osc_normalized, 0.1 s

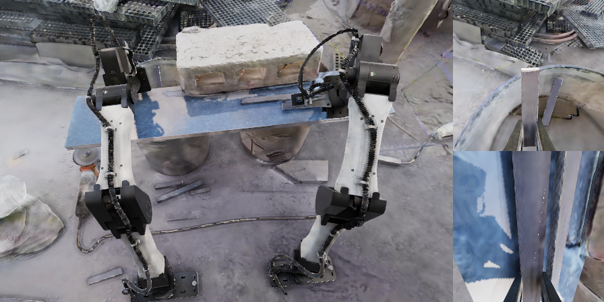R 376 -293 365, 55 2 -84, 84 0 55, 18. L 550 239 360, 86 6 -51, 10 -99 6, 13. Camera -96 10 920, 53 -3 -85, -10 -99 -2

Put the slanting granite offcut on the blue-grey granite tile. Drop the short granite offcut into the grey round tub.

[-0.004, -0.005, 0.001, -0.001, -0.001, -0.010, 1.00, -0.009, 0.015, -0.039, -0.011, 0.030, 0.014, 1.00]
